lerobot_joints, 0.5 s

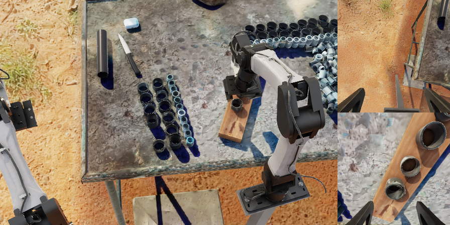R joints 0 94 69 -59 0 10, 309 -305 84, 9 1 -100, -16 -99 -2, 65. L joints 13 78 98 -83 6 10, 281 362 295, 46 1 -89, 3 -100 0, 92. Camera -361 130 1255, 50 -15 -86, -28 -96 0
{"right_j1.pos": 0.2, "right_j2.pos": 93.6, "right_j3.pos": 69.1, "right_j4.pos": -59.4, "right_j5.pos": 0.4, "right_j6.pos": 9.6, "right_grip.pos": 71, "left_j1.pos": 13.1, "left_j2.pos": 77.6, "left_j3.pos": 98.4, "left_j4.pos": -83.2, "left_j5.pos": 6.0, "left_j6.pos": 10.2, "left_grip.pos": 100}

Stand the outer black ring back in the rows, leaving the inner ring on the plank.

{"right_j1.pos": -0.3, "right_j2.pos": 100.2, "right_j3.pos": 69.2, "right_j4.pos": -58.7, "right_j5.pos": 0.4, "right_j6.pos": 8.7, "right_grip.pos": 60, "left_j1.pos": 13.1, "left_j2.pos": 77.6, "left_j3.pos": 98.4, "left_j4.pos": -83.2, "left_j5.pos": 6.0, "left_j6.pos": 10.2, "left_grip.pos": 100}
